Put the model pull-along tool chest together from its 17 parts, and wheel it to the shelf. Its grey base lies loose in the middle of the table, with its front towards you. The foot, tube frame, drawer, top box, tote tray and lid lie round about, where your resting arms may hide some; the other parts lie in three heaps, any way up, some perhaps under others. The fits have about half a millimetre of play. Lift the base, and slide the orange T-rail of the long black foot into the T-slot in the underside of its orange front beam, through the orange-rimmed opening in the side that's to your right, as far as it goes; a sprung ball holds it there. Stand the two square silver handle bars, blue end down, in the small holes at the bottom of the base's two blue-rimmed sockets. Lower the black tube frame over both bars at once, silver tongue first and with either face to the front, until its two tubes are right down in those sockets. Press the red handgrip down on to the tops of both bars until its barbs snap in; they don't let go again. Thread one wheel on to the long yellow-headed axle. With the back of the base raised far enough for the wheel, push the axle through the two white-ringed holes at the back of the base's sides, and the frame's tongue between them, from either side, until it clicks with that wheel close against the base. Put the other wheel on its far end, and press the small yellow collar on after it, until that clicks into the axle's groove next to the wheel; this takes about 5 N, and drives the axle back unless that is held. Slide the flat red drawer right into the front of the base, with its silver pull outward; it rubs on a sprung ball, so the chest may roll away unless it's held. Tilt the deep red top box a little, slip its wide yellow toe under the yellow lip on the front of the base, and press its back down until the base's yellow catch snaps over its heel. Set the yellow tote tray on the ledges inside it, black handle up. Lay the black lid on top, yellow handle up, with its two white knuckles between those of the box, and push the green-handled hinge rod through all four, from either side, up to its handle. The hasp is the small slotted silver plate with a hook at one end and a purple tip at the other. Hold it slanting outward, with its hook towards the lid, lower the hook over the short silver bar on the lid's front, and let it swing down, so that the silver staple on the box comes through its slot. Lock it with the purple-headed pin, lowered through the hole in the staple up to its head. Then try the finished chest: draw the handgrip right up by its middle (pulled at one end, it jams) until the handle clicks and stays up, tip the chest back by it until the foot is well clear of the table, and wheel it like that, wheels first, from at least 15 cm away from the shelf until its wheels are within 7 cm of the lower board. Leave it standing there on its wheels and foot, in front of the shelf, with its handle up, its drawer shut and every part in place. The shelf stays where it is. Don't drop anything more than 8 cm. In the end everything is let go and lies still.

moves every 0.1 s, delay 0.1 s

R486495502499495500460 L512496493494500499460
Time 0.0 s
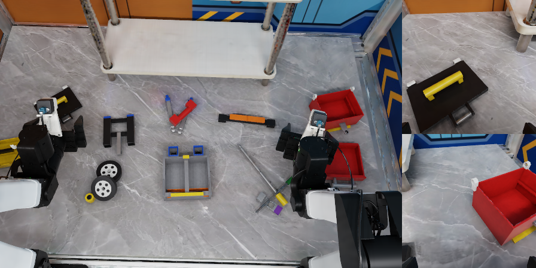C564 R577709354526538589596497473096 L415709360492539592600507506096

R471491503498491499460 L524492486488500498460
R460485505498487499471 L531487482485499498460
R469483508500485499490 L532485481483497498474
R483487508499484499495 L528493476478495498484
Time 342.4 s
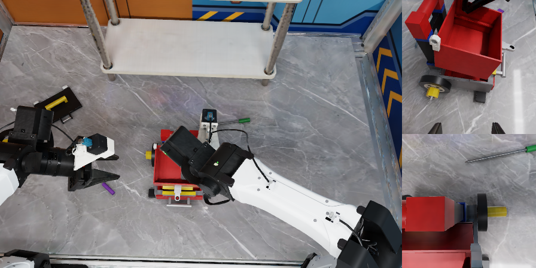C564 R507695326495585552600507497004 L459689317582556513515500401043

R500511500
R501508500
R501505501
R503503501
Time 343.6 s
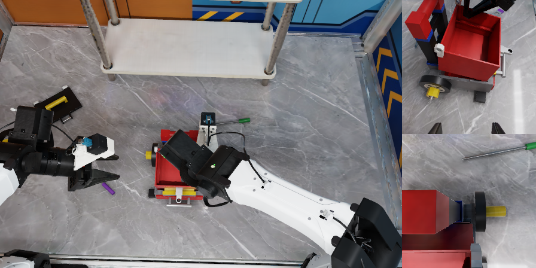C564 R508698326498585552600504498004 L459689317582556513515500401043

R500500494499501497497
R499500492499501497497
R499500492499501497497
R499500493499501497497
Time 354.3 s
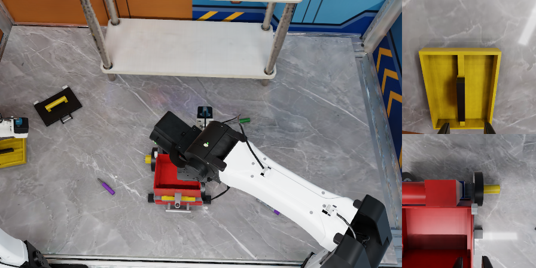C564 R507687318501594533600500497018 L375712337502600499523499403030

L501516505
L501514504
L501515503
L502515502
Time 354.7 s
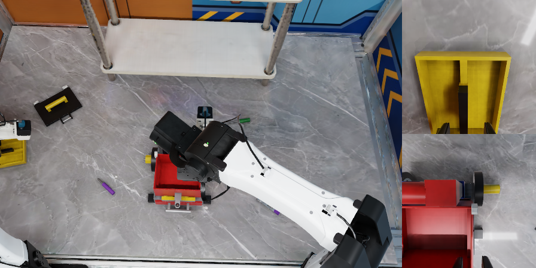C564 R507687318501594533600500497018 L374716338501600500523500403030

L502515502
L502513502
L502510502
L502507502
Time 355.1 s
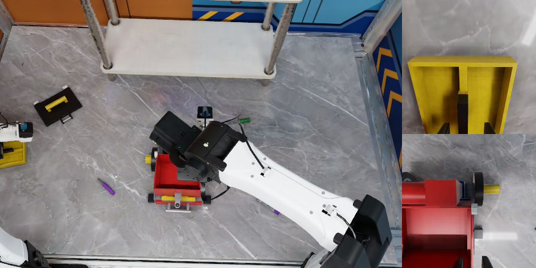C564 R507687318501594533600500497018 L374718338501600500523500403030

L502506502
L502506501
L502505501
L502504500
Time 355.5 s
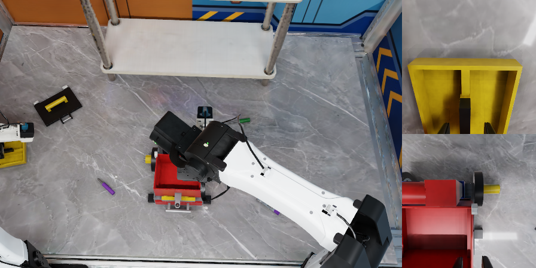C564 R507687318501594533600500497018 L375719338501600501523501403030

hold
hold
hold
hold
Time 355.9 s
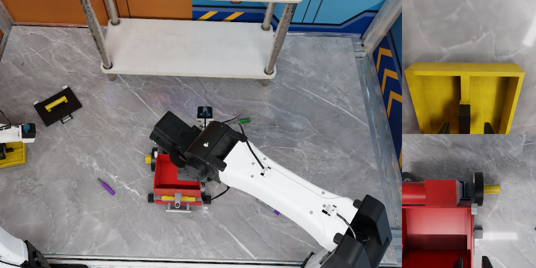C564 R507687318501594533600500497018 L375720338500600501523501403030

L500499500500500500470
L500499500500500500470
L500499500499500500489
L500499500499500500493
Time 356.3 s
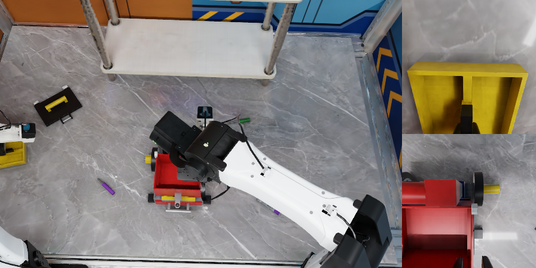C564 R507687318501594533600500497018 L375720338500600501523501403008

L500499500499500500493
L500499500499500500493
R502500494506496502500 L501486499
R504500488512492504500 L502473499
R506496485517490506500 L514467496501501500493
R502484491521490510500 L525465493
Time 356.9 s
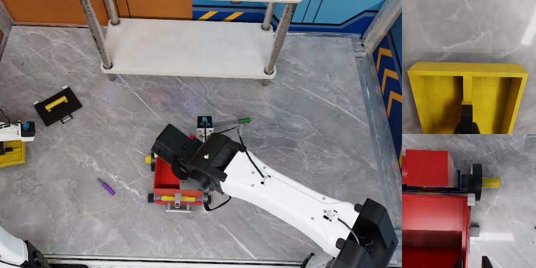C564 R509692313501594534600498502018 L375718338500600499523499403008

R499480499521492510500 L531467489502502500493
R498484501519493509500 L536470486
R498487500518493508500 L538477483501501499493
R500488498518493508500 L542480481
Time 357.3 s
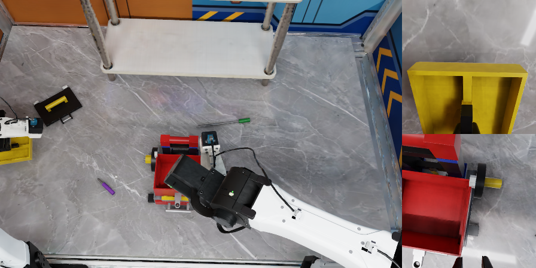C564 R510690309491587548599504513018 L385710337500600501520501402008

R498486501515495507500 L530484486
R498484501515495508500 L529483487501499498493
R498485500516495508500 L531483487501499498493
R501488496517493507500 L539482484501500498493
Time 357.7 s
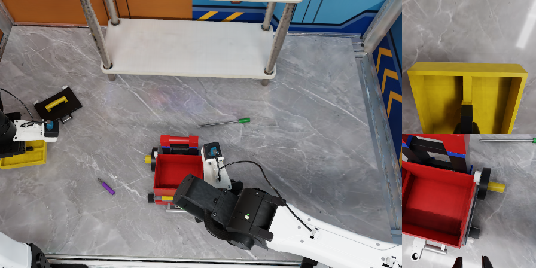C564 R511690307483580557598505521018 L395706334500600500518500402008

R499486499514495507500 L531484487
R498484501515496508500 L531484486502500498493
R498485500516495508500 L533484485
R501487495517494508500 L539483483502499498493
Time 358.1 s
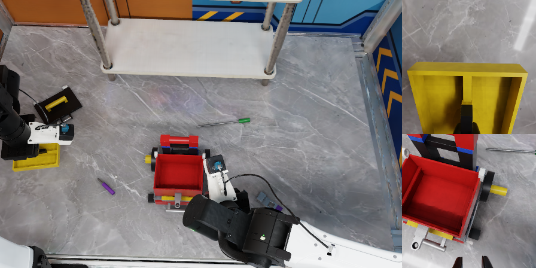C564 R512690304476573564595505530018 L406702331500600500515500401008

R500485499513496508500 L531485487502500498493
R499483500514496508500 L529485486501498497493
R499484499515496508500 L532485485501498497493
R501487494516494508500 L539483484501499497493
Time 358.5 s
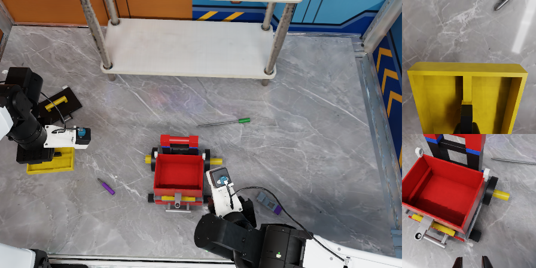C564 R513690301468565570593505537018 L416699328500600500513500401008

R500485498513496508500 L531484488502499497493
R500483499513497509500 L529483488502498497493
R500484497514496509500 L531481489503498497493
R501486493516494509500 L539477489504499497493
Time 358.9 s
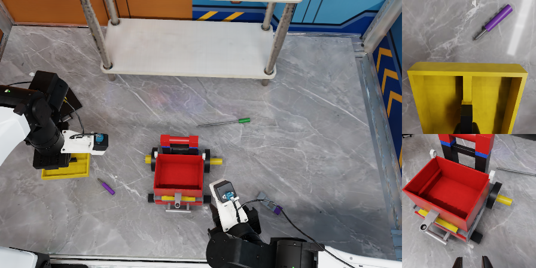C564 R514690298461555573589503545018 L427697323500600499510499401008

R501485497513497508500 L530479492504499496493
R501484498513498508500 L528479492504497496493
R501483497513497509500 L531479491503497496493
R502487493515495509500 L539476489504499496493
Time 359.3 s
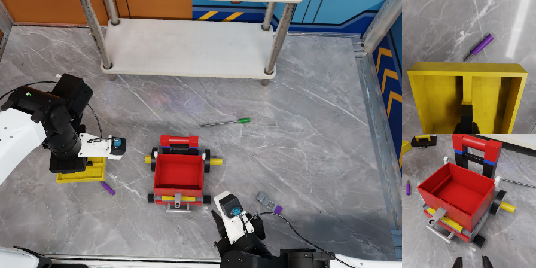C564 R514689295453545576585501552018 L437694320500600499508499400008

R502486497512497508500 L530480492503499496493
R500483501508500508500 L528482492502498497493
R499483504504503506500 L531483491501498497493
R499487503503503505500 L539481490501499497493
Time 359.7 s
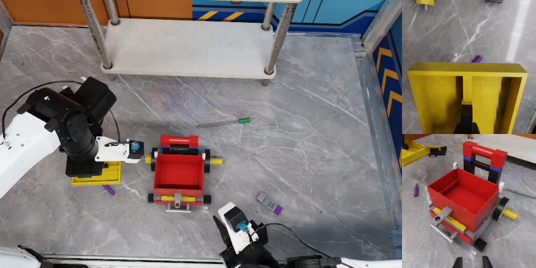C564 R515688293447536577582499557018 L448689317501600502506501400008

R499489503502502505500 L530486492501499497493
R499489503501502505500 L527486492501497497493
R499490502501501505500 L530485490500498497493
R499492502500501504500 L538482490501499497493
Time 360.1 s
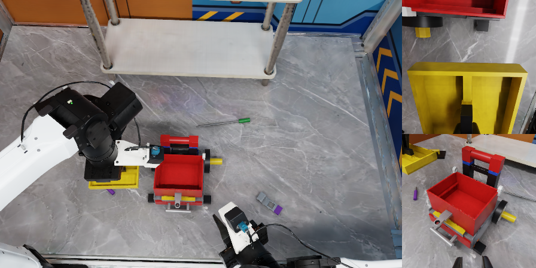C564 R515687293447534578583499556018 L458685314502600502504502400008

R499494501500501503500 L530485493501499497493
R499497501 L528486492501498497493
R500498500 L530485492500498498493
L538482491501499497493
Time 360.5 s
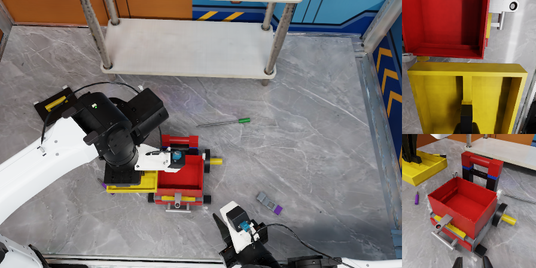C564 R515686293447532578583501556018 L469682311503600502502502400008

L529486493
L527490499500499499493
L529492505499499500493
L538493509499500499493
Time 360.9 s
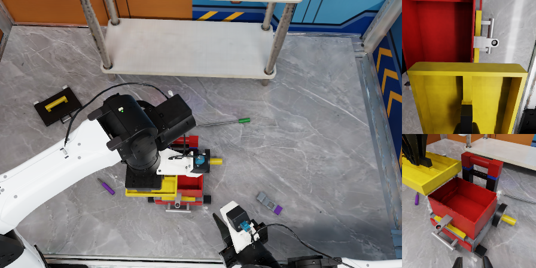C564 R515685293447532578583501556018 L480679309503600503500503400008

L530502513499501500493
L518507515
L509508518499500501493
L507506517
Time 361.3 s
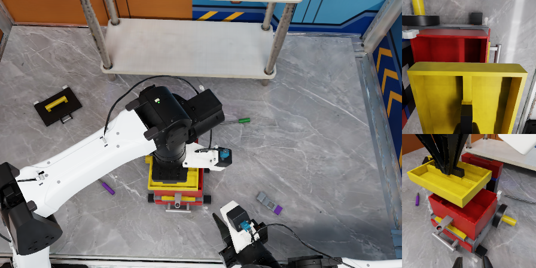C564 R514685293447532578583501556018 L490682313501600501499501400008

L506503517500501499493
L502503512
L501504508
L500504505
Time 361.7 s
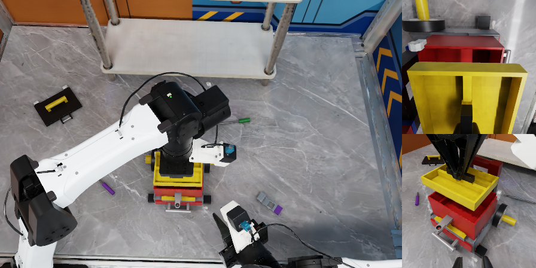C564 R515685293447532578583501556018 L492685316499600500499500400008

L501507505
L502506505501501497493
L502505506502501496493
L502503506502501496493
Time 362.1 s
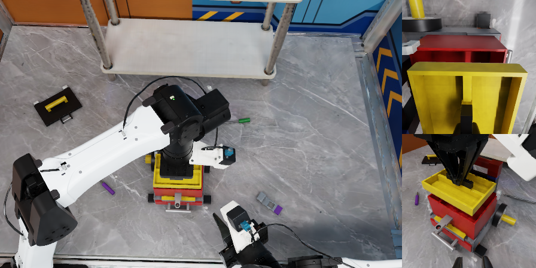C564 R515685293447532578583501556018 L492688316498600499499498400008

L502500506502501496493
L502495506503501495493
L502494506503501496493
L501494505502501496493
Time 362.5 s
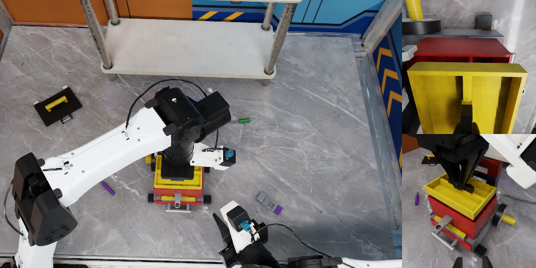C564 R515685293447532578583501556018 L492690316498600498498498400008

L501493505502500496493
L500493504502500496493
L500493503502500497493
L500493500
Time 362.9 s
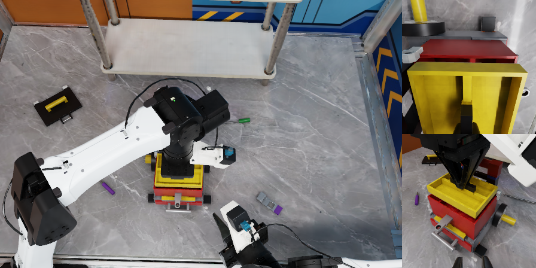C564 R515685293447532578583501556018 L493690317499600500498500400008

L501495499
L501498499
hold
hold
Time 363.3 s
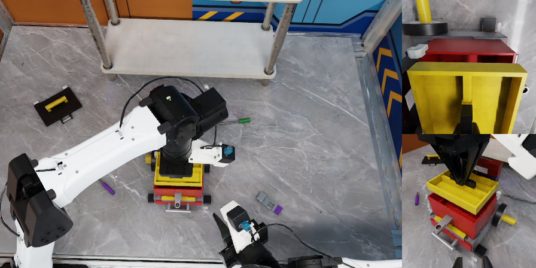C564 R515685293447532578583501556018 L492688318501600501498501400008

hold
L500503500
L499506500
L499506500
L499507500
L500506501
L500505501
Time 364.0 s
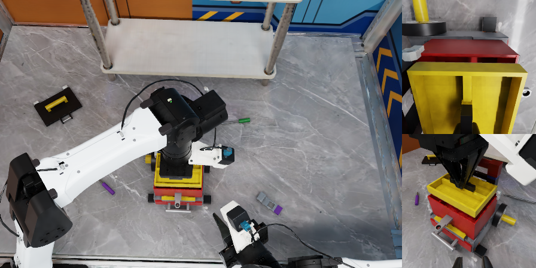C564 R515685293447532578583501556018 L492691317500600500498500400008

L500503501
hold
hold
hold
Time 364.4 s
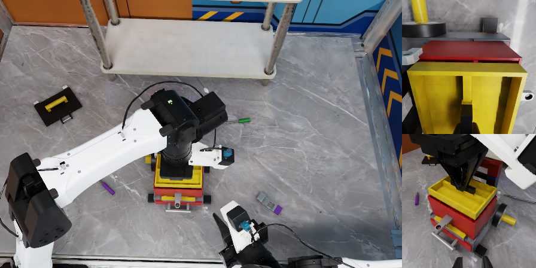C564 R515685293447532578583501556018 L492692317501600501498501400008

hold
L499502500
L499504500
L499506501500499500493
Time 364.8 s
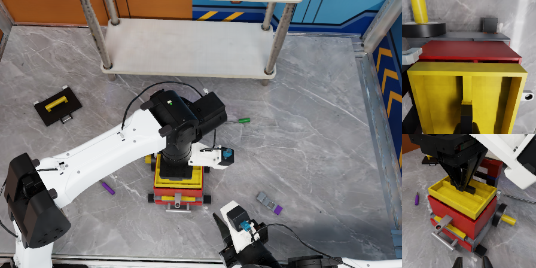C564 R515685293447532578583501556018 L492692317501600501498501400008

L500507501
L500509501
L500511501
L500511501
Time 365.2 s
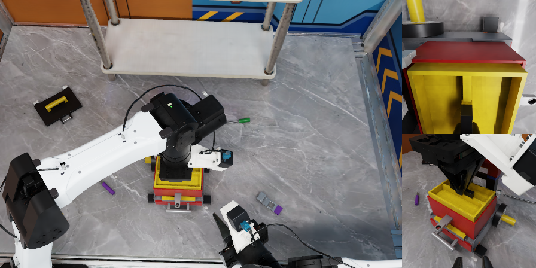C564 R515685293447532578583501556018 L492694317501600501498501400008

L500510502
L500509502
L500509502
L500509501
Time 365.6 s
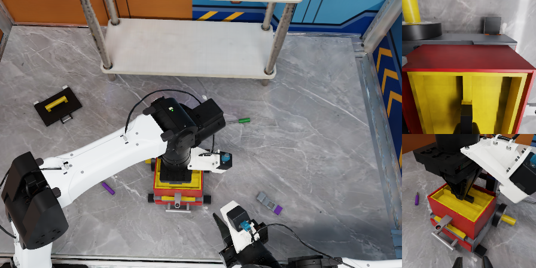C564 R515685293447532578583501556018 L492698317501600501498501400008

L500506501
L500503501
L500502501
L500502501
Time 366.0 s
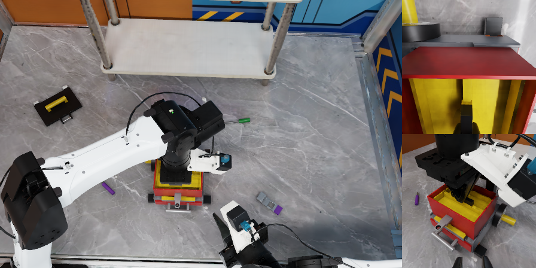C564 R515685293447532578583501556018 L492699317501600501498501400008

L500502501
L500502501
L500502501
L500502501
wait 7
L500501501500500500522
L500501501500500500522
L500501500500500501517
hold
hold
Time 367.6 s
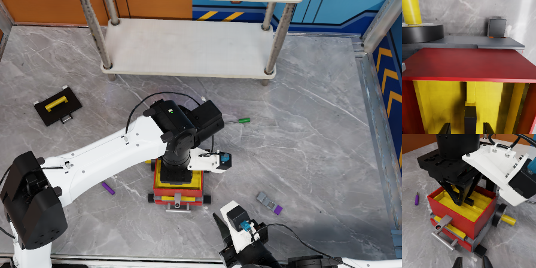C564 R515685293447532578583501556018 L492700318502600501499501400028

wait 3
L499489499
L499478499500500500500
L499464499
L497457496
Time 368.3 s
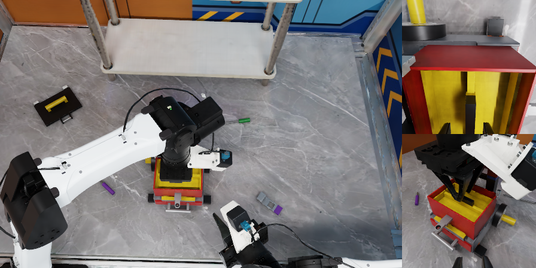C564 R515685293447532578583501556018 L492695318503600502499502400028

L489458483499493501500
L481464469499486502500
L470479470500480502500
L465483480503476499500
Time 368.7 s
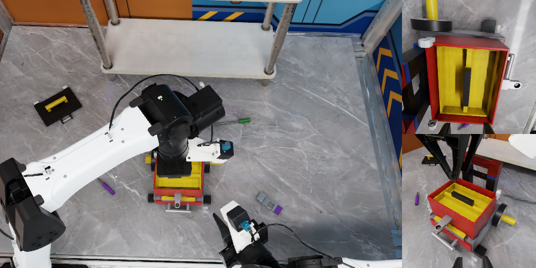C564 R515685293447532578583501556018 L491683315503600503506503400028

L463491498505473497500
L467499513506471497500
L469506526508471496540
L470508531509471495540
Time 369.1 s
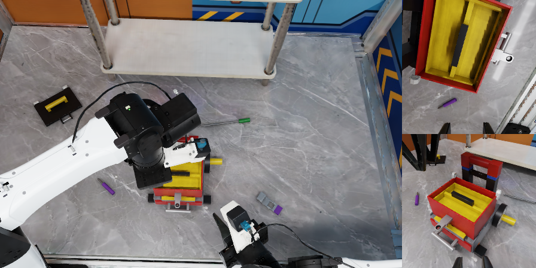C564 R515685293447532578583501556018 L479681311502600505530504405038

L470508532509472495538
L471505533510473494519
L471505533511474494510
L470506532511474495500
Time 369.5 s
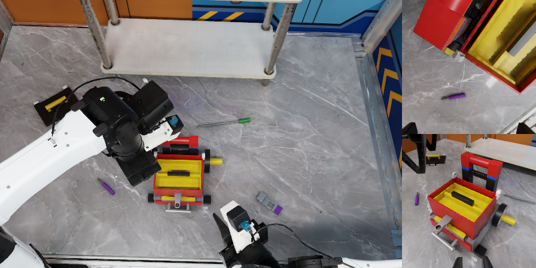C564 R515685293447532578583501556018 L468685320501599511557508418086

L469506533511474495500
L469506534511474495500
L468507534511473495500
L469506534511474495500
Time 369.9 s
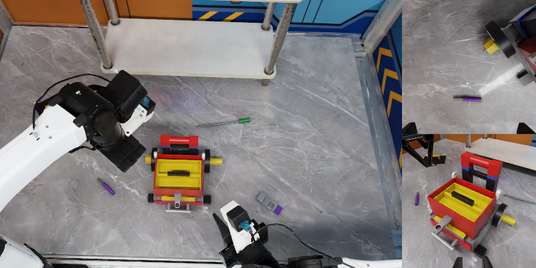C564 R515685293447532578583501556018 L458689328499599516577511437086

L468506533511474496500
L468505534512474496500
L467506534512473496500
L467506534511473496500
